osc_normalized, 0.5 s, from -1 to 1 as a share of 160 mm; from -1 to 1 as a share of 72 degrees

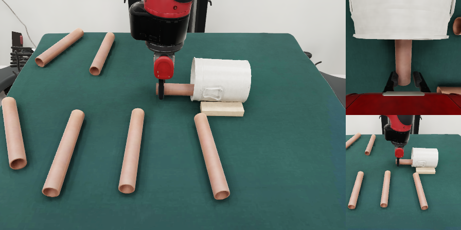R 568 -8 27, 0 -1 -100, 100 0 0, 26. Camera 1063 0 404, -73 3 -68, 0 100 3

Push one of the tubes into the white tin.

[-0.001, 0.040, -0.013, 0.000, 0.000, 0.000, 0.33]
